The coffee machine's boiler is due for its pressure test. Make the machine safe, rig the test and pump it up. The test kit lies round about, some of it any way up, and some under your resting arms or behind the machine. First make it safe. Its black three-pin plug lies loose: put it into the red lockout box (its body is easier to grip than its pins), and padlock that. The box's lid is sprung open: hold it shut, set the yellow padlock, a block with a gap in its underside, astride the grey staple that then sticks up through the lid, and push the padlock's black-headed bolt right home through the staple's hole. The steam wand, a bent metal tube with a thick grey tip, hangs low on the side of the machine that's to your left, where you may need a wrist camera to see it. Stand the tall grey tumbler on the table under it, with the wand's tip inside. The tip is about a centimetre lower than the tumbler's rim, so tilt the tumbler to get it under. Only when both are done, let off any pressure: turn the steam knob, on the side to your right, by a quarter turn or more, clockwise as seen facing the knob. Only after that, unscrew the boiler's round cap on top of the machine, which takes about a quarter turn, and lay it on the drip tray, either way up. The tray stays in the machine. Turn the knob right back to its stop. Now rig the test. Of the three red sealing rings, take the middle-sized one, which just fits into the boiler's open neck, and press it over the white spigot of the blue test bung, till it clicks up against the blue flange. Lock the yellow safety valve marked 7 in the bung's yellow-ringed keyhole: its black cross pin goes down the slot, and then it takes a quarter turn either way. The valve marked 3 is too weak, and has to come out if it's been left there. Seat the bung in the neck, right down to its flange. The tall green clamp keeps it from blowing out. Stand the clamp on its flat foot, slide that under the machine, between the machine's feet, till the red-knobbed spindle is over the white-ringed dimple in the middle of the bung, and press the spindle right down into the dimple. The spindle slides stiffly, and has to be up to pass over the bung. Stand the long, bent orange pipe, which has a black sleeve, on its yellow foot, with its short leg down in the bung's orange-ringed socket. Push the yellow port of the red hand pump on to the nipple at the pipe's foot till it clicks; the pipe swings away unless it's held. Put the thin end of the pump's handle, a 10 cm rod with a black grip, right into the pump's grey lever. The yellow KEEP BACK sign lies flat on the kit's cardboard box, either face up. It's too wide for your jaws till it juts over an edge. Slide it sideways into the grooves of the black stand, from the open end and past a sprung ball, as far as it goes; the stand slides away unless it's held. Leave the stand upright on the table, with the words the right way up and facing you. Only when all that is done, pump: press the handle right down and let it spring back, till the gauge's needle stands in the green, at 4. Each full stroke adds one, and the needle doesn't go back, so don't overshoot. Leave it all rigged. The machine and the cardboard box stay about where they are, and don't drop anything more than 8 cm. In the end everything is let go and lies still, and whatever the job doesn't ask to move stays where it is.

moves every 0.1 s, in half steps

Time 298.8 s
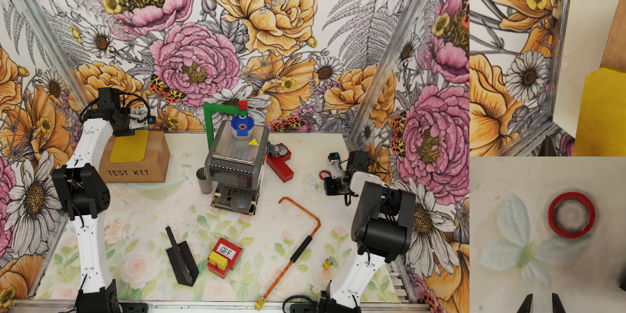C550 R589709387490586550599505512016 L400675438496574568509568427000

R531476555522496491500
R529476550522496491500
R531474552522498491500
R531476549522498491500
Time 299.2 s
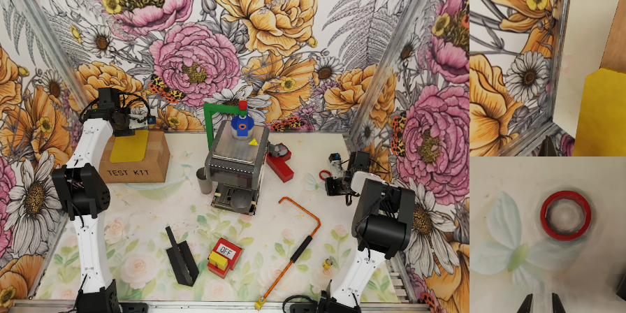C550 R590711388490586549599505513016 L400675438496574568509568427000

R526472550522498491500
R525470549522498491500
R524464548522498491500
R522464546522498491500
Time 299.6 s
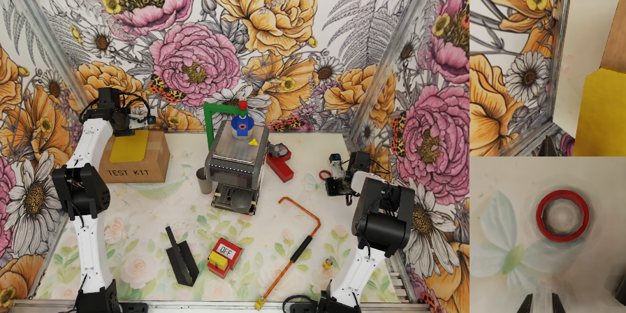C550 R591712389490587549599504513016 L400675438496574568509568427000

R522464546522498491500
R521464545522498491500
R519468541521498492500
R512476531517498494500
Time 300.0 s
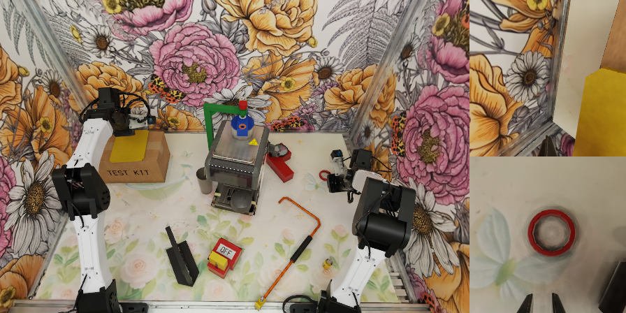C550 R593709393492584554599501514016 L400675438496574568509568427000

R506486520511500497500
R503492511507500498500
R502496504
hold
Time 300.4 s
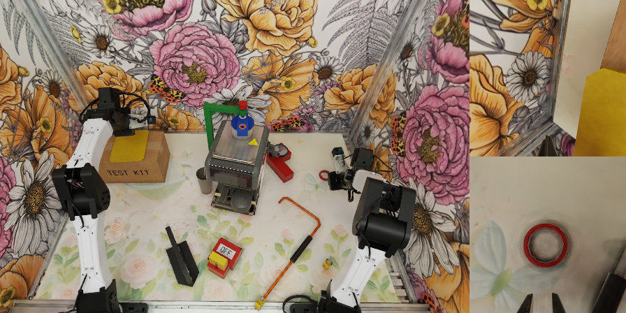C550 R594708395492581558599499514016 L400675438496573568509568427000

hold
R498502496
R498502496
R498502496
R498502496
R498502496
R498502496
R498502496
R497516500 L500510503496502502500
R497528503 L500520506493502502500
R496530504497502500500 L499522507492502503500
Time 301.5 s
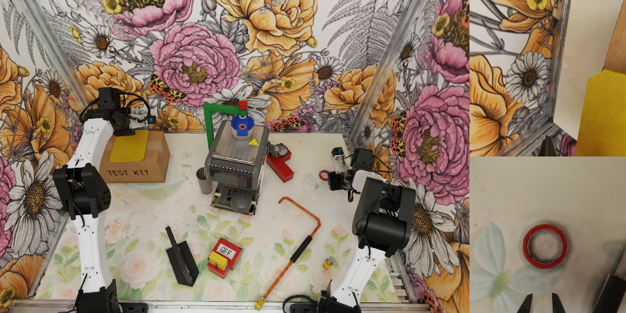C550 R594708395492581558599499514016 L400676439496574567508567427000

R497534506 L500524503490502502500
R496532507 L500522497490502502500
R499530507 L498516496493502502500
R497528506 L500514497
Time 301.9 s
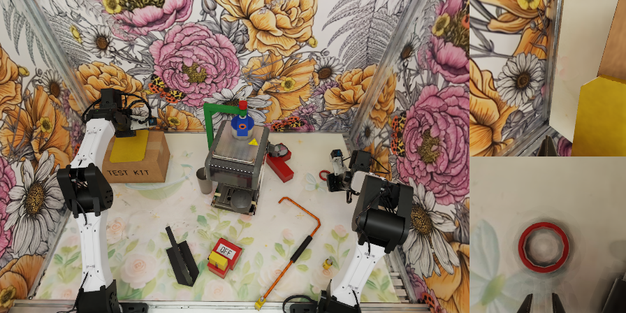C550 R594712396492581558599500514016 L400679439496576565508565425000

R499528504 L500514497
R497528503 L500520497
R499528501 L500522497
R499524501 L499510499
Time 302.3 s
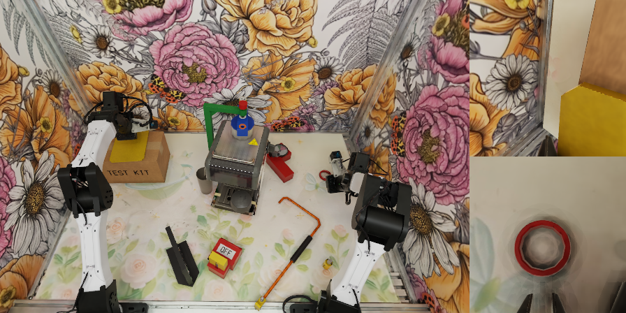C550 R594715396492581558599500514016 L400683438496577563508563423000

R499518501 L499494501
R499512501 L499490501
R499512501 L500490500
R497512500 L499488499
